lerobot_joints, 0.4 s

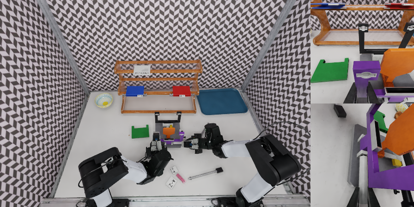R joints 21 96 31 22 -37 -66, 299 -84 36, 32 77 -55, 87 -2 49, 13. L joints -61 98 29 43 -58 -22, 295 71 92, 97 -1 -26, -1 -100 0, 16. Camera -104 64 875, 64 1 -77, -1 -100 -2
{"right_j1.pos": 20.8, "right_j2.pos": 96.2, "right_j3.pos": 31.2, "right_j4.pos": 21.6, "right_j5.pos": -36.9, "right_j6.pos": -66.4, "right_grip.pos": 14, "left_j1.pos": -60.8, "left_j2.pos": 98.2, "left_j3.pos": 28.9, "left_j4.pos": 43.1, "left_j5.pos": -57.5, "left_j6.pos": -22.2, "left_grip.pos": 17}

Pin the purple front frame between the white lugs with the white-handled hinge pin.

{"right_j1.pos": 21.9, "right_j2.pos": 96.6, "right_j3.pos": 31.1, "right_j4.pos": 22.8, "right_j5.pos": -36.1, "right_j6.pos": -65.6, "right_grip.pos": 0, "left_j1.pos": -60.8, "left_j2.pos": 98.2, "left_j3.pos": 28.9, "left_j4.pos": 43.1, "left_j5.pos": -57.5, "left_j6.pos": -22.2, "left_grip.pos": 0}
